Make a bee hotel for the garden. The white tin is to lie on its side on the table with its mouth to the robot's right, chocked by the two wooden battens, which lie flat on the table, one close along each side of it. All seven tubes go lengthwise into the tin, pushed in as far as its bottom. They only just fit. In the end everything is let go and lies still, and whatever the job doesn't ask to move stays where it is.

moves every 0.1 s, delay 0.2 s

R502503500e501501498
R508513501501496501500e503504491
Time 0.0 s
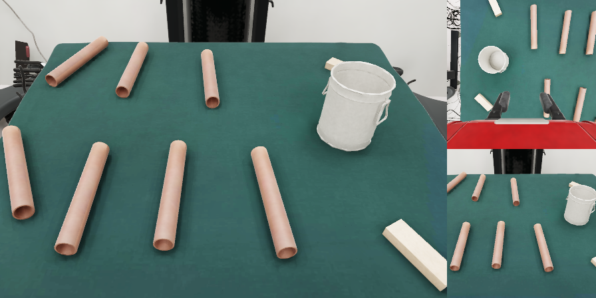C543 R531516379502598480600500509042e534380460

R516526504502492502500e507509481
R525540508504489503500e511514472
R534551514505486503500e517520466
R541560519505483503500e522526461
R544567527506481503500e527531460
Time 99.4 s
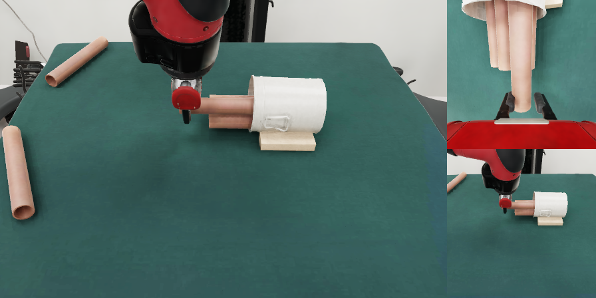C543 R493586365499594533498467594026e508439395

R511500500
R511500499
R510501499
R510501499
R509501499
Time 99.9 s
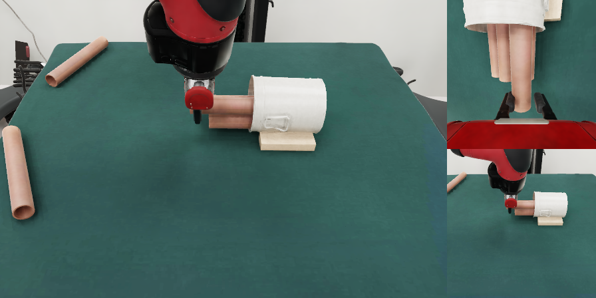C543 R497586365499594533498467594026e510439395

R506501499
R505501499
R506502499
R507502499
R507502499500500501490
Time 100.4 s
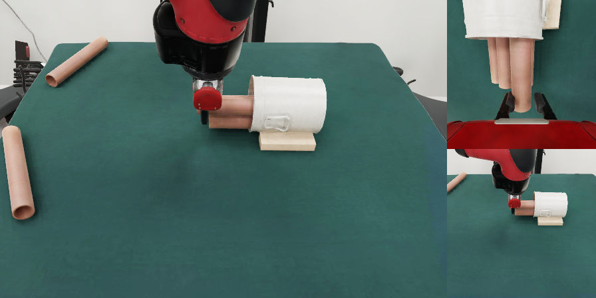C543 R499586365499594533498467594026e512439396

R506502498
R503502499
R502502500
R502501500
R503501499
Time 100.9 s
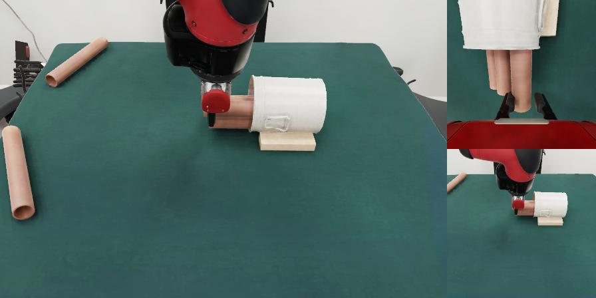C543 R501587364499594533498467594026e514440396

R504502499501499500490
R504502499
R503502499
R503502500
R504501500
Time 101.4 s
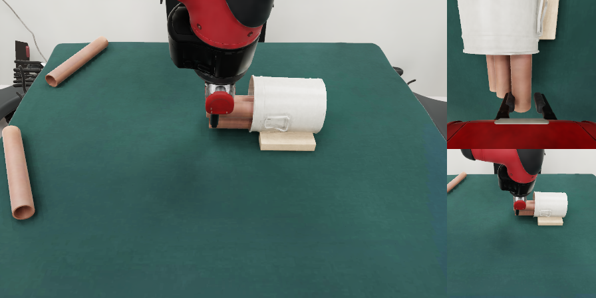C543 R503587364498594534498466594026e515440395

R505501500
R504501500
R503501500
R502501500
R502501500
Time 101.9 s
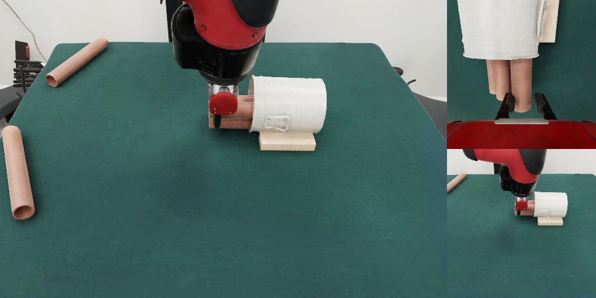C543 R504587364498594534497466594026e516440395

hold
hold
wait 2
R500500500500500500514
R500500500500500500508
hold
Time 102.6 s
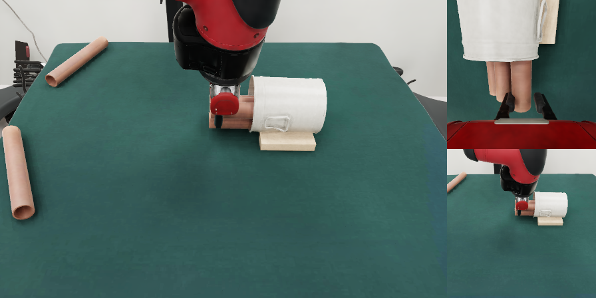C543 R504587364498594534498466594029e516441395

hold
hold
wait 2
R499490497
R498480493
R493475492497505501509
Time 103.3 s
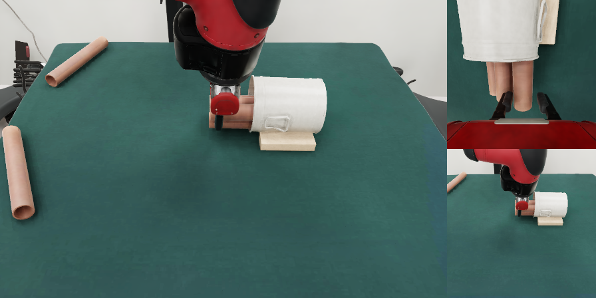C543 R504586364498594535498465594034e516439396

R488475494496510502509
R489484499498506501505
R493494499
R497499501
R498499501
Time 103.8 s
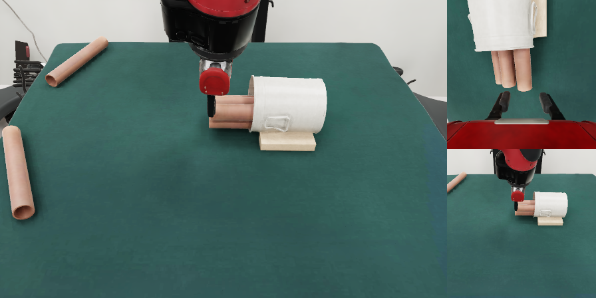C543 R502578362500595531505469595041e515434398

R498499500
R498499499
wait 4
R484503495498507501500e489503498
R443511482493523504500e458508493
R387520475488542507500e419516491
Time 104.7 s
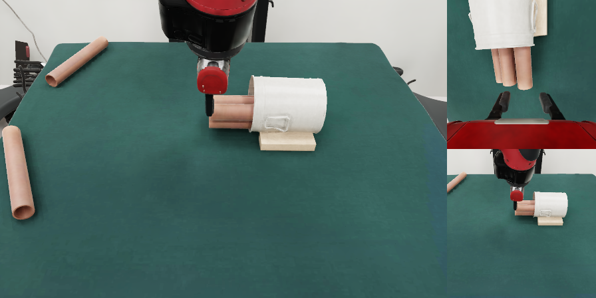C543 R500578361501595530509470595041e508434398

R341525480485555508500e390521496
R387517497492535504500e423515500
R385516511493534504500e424515507
R383517509490541506500e422516512
R392514518493533505500e430514514
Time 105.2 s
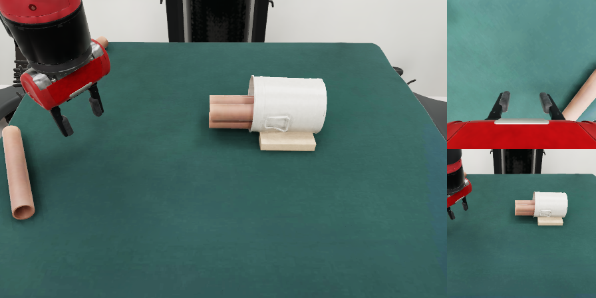C543 R448586351503600507572493569041e478440397

R446507516497514502500e464507509
R487503506499503500500
R501502501
hold
hold
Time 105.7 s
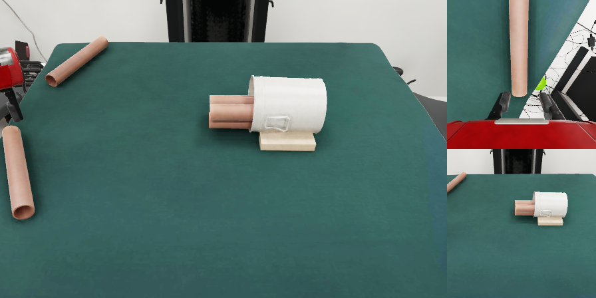C543 R421589356499600500589501546041e460444400

hold
R501505500
R502509500
R502512500
R501512500
R501512500
R501512500
